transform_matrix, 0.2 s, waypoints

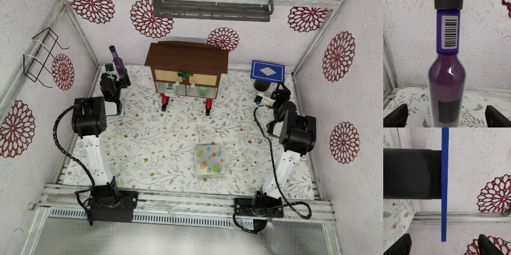R 547 -418 112, 100 -4 1, -1 1 100, 72. L 611 392 105, 99 12 -6, 12 -99 0, 83. Camera -122 -21 935, 46 1 -89, 5 -100 1
right matrix: 0.044 -0.005 0.999 0.547 0.999 0.006 -0.044 -0.418 -0.006 1.000 0.006 0.112; gripper: 0.072
left matrix: 0.064 0.122 0.990 0.611 0.008 -0.993 0.122 0.392 0.998 0.000 -0.065 0.105; gripper: 0.083

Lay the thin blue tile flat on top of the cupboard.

right matrix: 0.049 -0.003 0.999 0.554 0.999 0.005 -0.049 -0.419 -0.005 1.000 0.003 0.111
left matrix: 0.062 0.122 0.991 0.611 0.008 -0.993 0.122 0.392 0.998 0.000 -0.062 0.105; gripper: 0.084
